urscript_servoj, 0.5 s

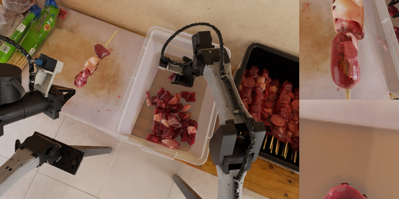R joints 27 149 132 -63 -25 -68, 442 1 21, -7 44 -90, 99 13 -1, 44. L joints -4 42 51 -59 14 -7, 206 256 220, 61 -28 -74, -13 -96 26, 3. Camera 148 -7 742, 23 9 -97, 38 -93 0
servoj([0.4789, 2.6018, 2.2954, -1.1045, -0.4375, -1.1806]) # right
rq_move(134) # right
servoj([-0.0706, 0.7263, 0.8985, -1.0348, 0.2408, -0.1207]) # left
rq_move(248) # left

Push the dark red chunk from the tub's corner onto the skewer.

servoj([0.4785, 2.6041, 2.3031, -1.1124, -0.4331, -1.1824]) # right
rq_move(145) # right
rq_move(255) # left
